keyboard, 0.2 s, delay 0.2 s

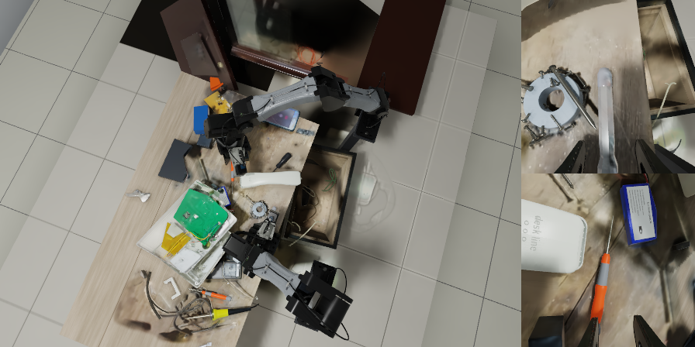R -109 1095 297, -20 88 -43, -93 -31 -20, 30. L 19 1139 74, 25 78 58, 92 -1 -39, 45. Camera 1153, -1 97 23, 100 1 0

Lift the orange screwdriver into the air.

R> d1 f9 w2 e1 l2 x1 L> a4 r13 w2 i1 j1
